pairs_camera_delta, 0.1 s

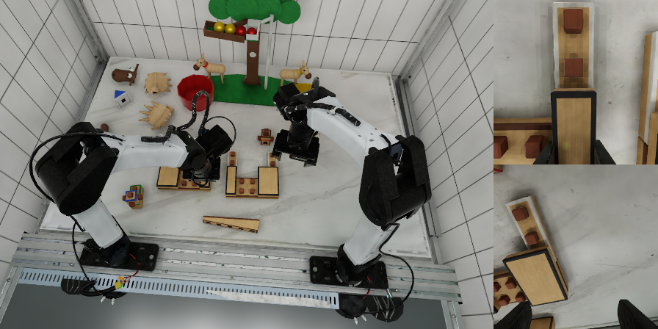R 130 -13 844, -1 47 88, 96 24 -12, 70. L -125 27 912, 0 21 98, 100 3 0, 31. Camera 847, 1 -48 -88

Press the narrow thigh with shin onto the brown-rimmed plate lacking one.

R: position x=+0 y=+0 z=+0 grip=-1 | L: position x=-18 y=+22 z=+10 rotation rx=-6.9 ry=-3.4 rz=+1.9 grip=-31
